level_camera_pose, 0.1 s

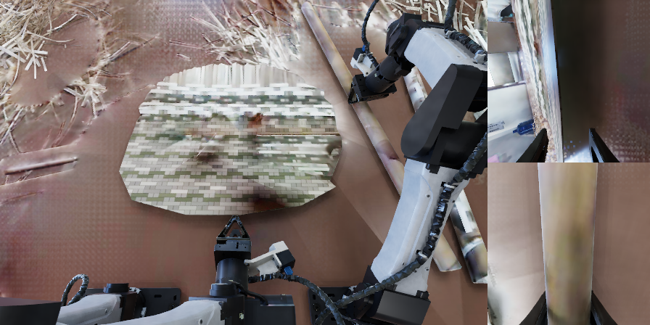R 340 538 465, -6 97 22, 98 2 21, 38. L -14 510 90, 3 47 88, 0 88 -47, 42. Camera 564, 1 90 43, 100 -1 0
R585635366494597522598502521038 L496628272503547588500588453042

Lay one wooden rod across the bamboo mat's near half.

R585625367495597524598500521000 L494625271500545590499590455042
